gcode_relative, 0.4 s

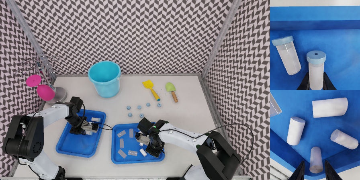R 154 -157 39, -1 -2 -100, 86 -50 0, 36. L 269 242 24, -4 -16 -99, -99 15 2, 22. Camera -124 -63 881, 64 1 -77, 0 -100 -1

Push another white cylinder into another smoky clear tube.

T1 G91 G1 X-0.2 Y0.5 Z-0.2 A0.0 B0.0 C0.0 S34.8
T2 G91 G1 X-0.1 Y0.0 Z0.3 A0.0 B0.0 C0.0 S17.2
